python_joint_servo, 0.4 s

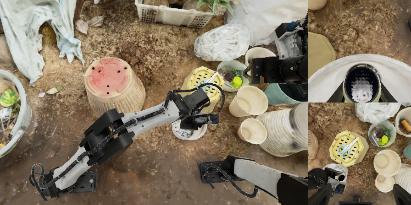R joints -12 78 99 -84 -6 -10, 280 -353 400, 46 0 -89, -1 -100 -1, 94. L joints -63 140 112 -38 20 38, 203 -217 107, -13 -50 -86, -97 26 -1, 44. Camera 42 1 801, 36 -6 -93, -7 -100 4
right.servo_j([-0.214, 1.357, 1.726, -1.464, -0.101, -0.178])
right.gripper.move(0.094)
left.servo_j([-1.107, 2.451, 1.958, -0.658, 0.343, 0.658])
left.gripper.move(0.044)

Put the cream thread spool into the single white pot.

left.servo_j([-1.105, 2.455, 1.919, -0.649, 0.338, 0.662])
left.gripper.move(0.000)
